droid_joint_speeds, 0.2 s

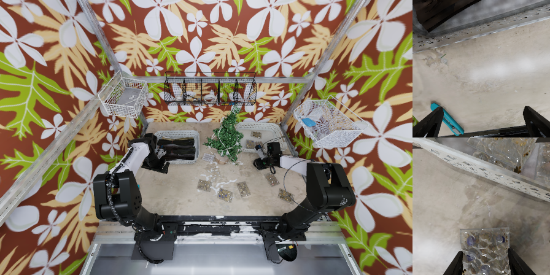R joints -1 100 50 -15 -8 -19, 371 -281 15, 41 14 -90, 34 -94 1, 52. L joints 7 94 70 -66 0 20, 284 338 98, -1 1 -100, -25 -97 0, 90. Camera -47 67 800, 63 0 -78, 0 -100 0

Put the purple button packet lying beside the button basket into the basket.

[-0.03, -0.23, 0.08, -0.31, -0.02, -0.03, 0.61, 0.00, 0.00, 0.00, 0.00, 0.00, 0.00, 0.00]
